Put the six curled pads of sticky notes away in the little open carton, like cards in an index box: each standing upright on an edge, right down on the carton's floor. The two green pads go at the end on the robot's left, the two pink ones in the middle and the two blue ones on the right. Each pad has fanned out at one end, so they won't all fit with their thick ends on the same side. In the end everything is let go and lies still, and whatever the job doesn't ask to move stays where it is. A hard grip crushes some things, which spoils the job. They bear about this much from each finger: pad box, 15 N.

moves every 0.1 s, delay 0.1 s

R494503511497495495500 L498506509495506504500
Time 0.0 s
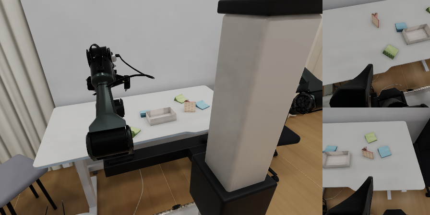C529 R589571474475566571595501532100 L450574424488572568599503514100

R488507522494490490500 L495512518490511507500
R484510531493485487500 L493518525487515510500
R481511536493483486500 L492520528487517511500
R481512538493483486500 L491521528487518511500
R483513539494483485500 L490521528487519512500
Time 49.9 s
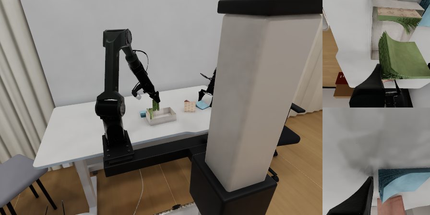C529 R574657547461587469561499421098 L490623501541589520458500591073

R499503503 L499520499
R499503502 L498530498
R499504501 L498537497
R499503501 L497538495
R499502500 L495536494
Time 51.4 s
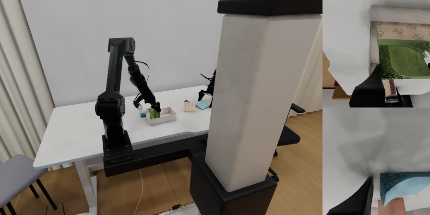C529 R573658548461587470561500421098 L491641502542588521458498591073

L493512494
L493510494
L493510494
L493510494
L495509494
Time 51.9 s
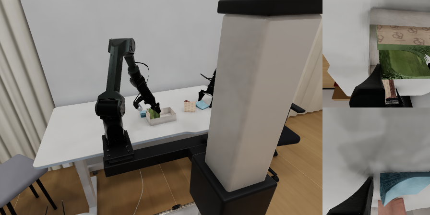C529 R573658548461587470561500421098 L490642501541589521458499591073

L497506495
L499503497
L499501500
hold
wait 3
R500500500501500500460 L501499500501500500527
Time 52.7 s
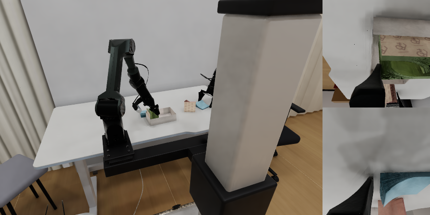C529 R573658548461587470561500421098 L489644500540589520458499591073

R500500500501500500460 L501499500501500500527
R500500500500500500460 L500499500501500500523
R500500501501500500460
R500500501501500500460
R500500501501499500460
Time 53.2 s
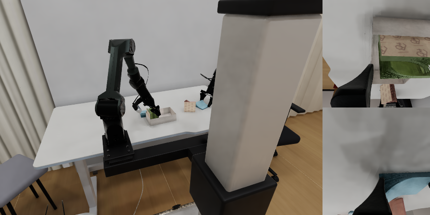C529 R573658547461587470561500421067 L489644500540589520457499590099

hold
L501484501
L501469501
L501459501
L499468499501508500500
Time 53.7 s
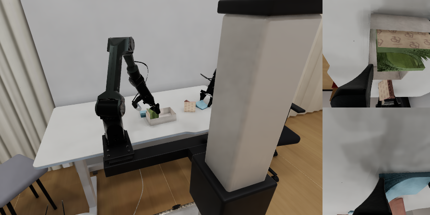C529 R573658547460587470561501421067 L489637502540589523456497590099

L497481498502514502500
R500485500 L494490501504518503500
R500469500 L491491505506519503500
R500468501 L493491506506515502500
R499472505504495497490 L492491507506516503500
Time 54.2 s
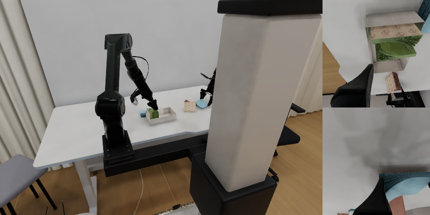C529 R573653549460588472561503421067 L486633501541589518474492596099

R498480506508489494490 L490491507507518503500
R495485508511485491490 L489491508507520504500
R493487512514483490490 L487493508507521504500
R491488514516482490490 L486494508507521505500
R490488514516482490490 L486497508507522505500
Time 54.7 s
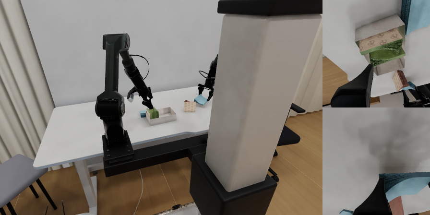C529 R571647552474595480575507434067 L482630504541590517498483598099

R488490514516482490490 L486499507507522505500
R486490514516482490490 L485501506506521505500
R484491514517482491490 L485503505505521505500
R483491514517482491490 L484503505505521505500
R482491514517481491490 L484503506505522505500
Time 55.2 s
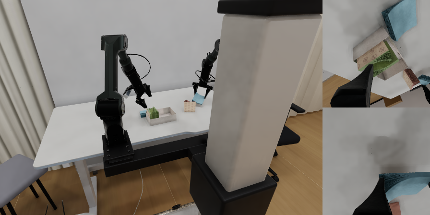C529 R565645556489599497590509458067 L477630506539591514526474593099

R481490514517481491490 L483503506505522505500
R480490513517481492490 L483503506505522506500
R479490513517482493490 L483503505505521506500
R478490513517482494490 L483503505505521506500
R478489513517482495490 L482503505505521505500
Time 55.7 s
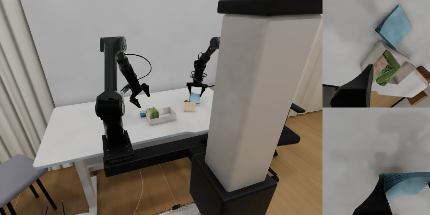C529 R557644560497599517599505487067 L470631508536592511552470580099

R477489512517481496490 L481502506505521505500
R476489511517481498490 L481502505505522505500
R475488509517480500490 L481502505504522506500
R474488508517480501490 L481502505504522506500
R473488507516479504490 L480501505504521506500
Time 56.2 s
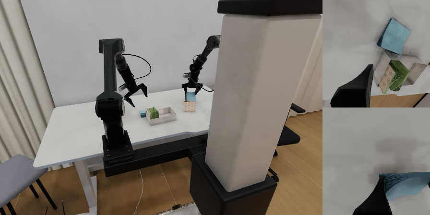C529 R548643561493593536599502516067 L464632511533594508574469560099

R472488506515479505490 L480501505504521506500
R472487504515478507490 L480501505504521506500
R472487502515478507490 L479501505503521506500
R472486499515478508490 L479501505503521506500
R472485497515478508490 L479500504503522506500
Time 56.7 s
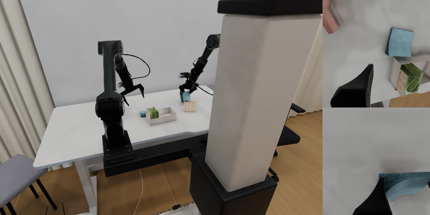C529 R538641561473584546589505545067 L456632513529596506589471535099

R473484494515478508490 L479500504503522506500
R474483492514478508490 L478500504503521507500
R476482489513477508490 L478501504502521507500
R477482487512477508490 L477501505502521507500
R479481484510476508490 L477501504502521506500
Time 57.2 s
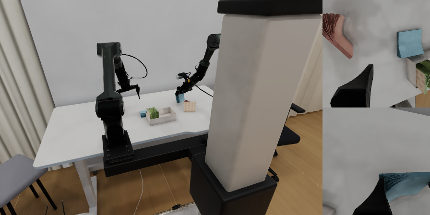C529 R528638555449573546570504571067 L449632515522597503597477507099

R480481481509476507490 L477501504502521506500
R481480476508476507490 L477501504502521507500
R482480473507476508490 L477502505502521507500
R483480469505475508490 L476502505501521507500
R484480467505475508490 L476503505501521507500
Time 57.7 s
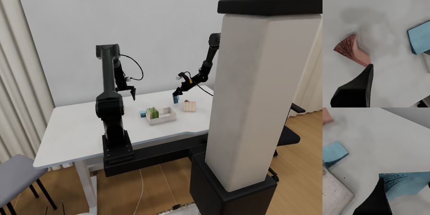C529 R521633544429563531542503591067 L441632517516599502596485478099

R485481463503475507490 L476502505501521507500
R485483461503475507490 L477502504501521507500
R485486459502475506490 L477502505500521507500
R484489458501476506490 L477502505500520507500
R488492470501483505490 L482502503500514505500
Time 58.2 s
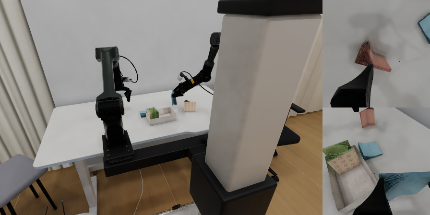C529 R515628528417556506508502600067 L433633519509600501587493451099

R488496470500484504490 L483503502500513505500
R488500469501484503490 L483503502499513504500
R488502468500484503490 L483503503500513505500
R489504472500485503490 L485503502499512504500
R491504477500488503490 L487503502499509504500
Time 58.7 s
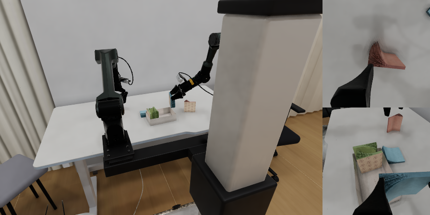C529 R511627516415552488487501599067 L428635520504600501577498437099

R492503483500491502490 L489503502499507503500
R493502487501493502490 L490503501499506502500
R494502490500494502490 L491502500499505502500
R494501492500494502490 L492502499499504502500
R495501492500495501490 L492502500499504502500
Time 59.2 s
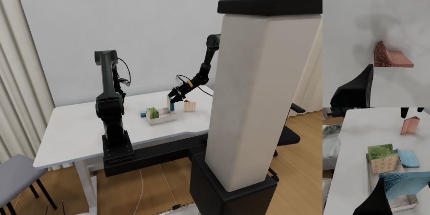C529 R509628510416550480477501597067 L426636521503600501572499431099

R495501492500495501490 L492502500499504502500
R495502492500495501490 L492502501499504502500
R496501495500496501490 L493501500499502502500
R497501498 L494500500
R497500501 L495500499
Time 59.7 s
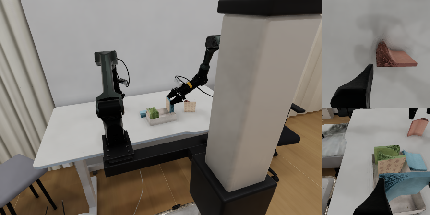C529 R509629507417550476472500596067 L425636521502600501569500428099

R498500501 L496500499
R498500501 L496500499
R498500501 L496500499
L497500499
hold
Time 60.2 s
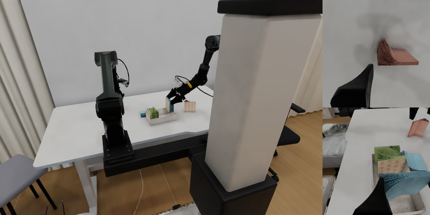C529 R508629507417550475471499596067 L424636521501600501569500428099

hold
hold
hold
R500501499 L500515502
R500502499 L500530503
R500503499499501500490 L500537503
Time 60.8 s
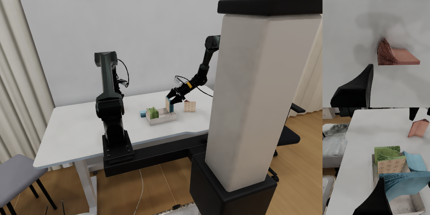C529 R508629507417549475471500596067 L424640520501600499569498428099

R500507500 L499527504
R500510501 L499512505
R500515502 L498501507503500501500
R501518504500502501490 L498497507503500501500
R502518505 L499498506503500501500
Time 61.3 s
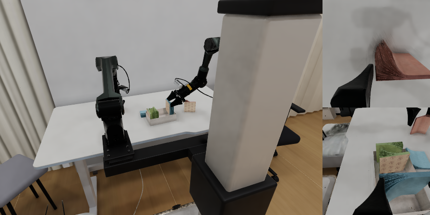C529 R508634506417549474471502596067 L424647520501600497569497428099

R503516506 L499498505
R504513506 L499499504
R503508507 L499499502
R503506506
R503506506
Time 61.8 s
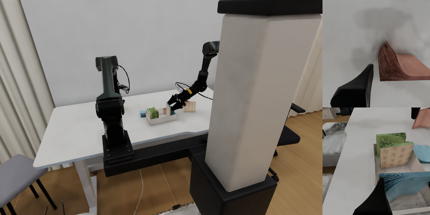C529 R509640506417549473471502596067 L424647521501600500569499428099

R503507506
R503508506
R503508506
R503506506
R502503505
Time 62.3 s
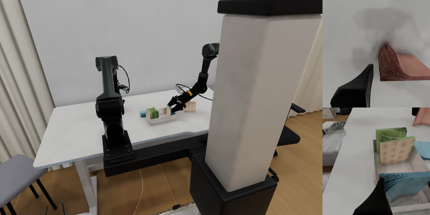C529 R510643507417549473471502596067 L424647521500600500569499428099

R502500505
R501500505
R501500505
R501500505
R501500504
R501500503
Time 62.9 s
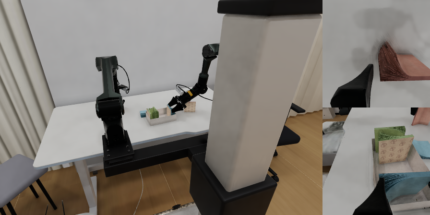C529 R510643508416549475472501596067 L424647521500600500569499428099

hold
hold
hold
hold
R500500499500501500533 L500500500500500500460
R500500500500501500533 L500500500500500500460
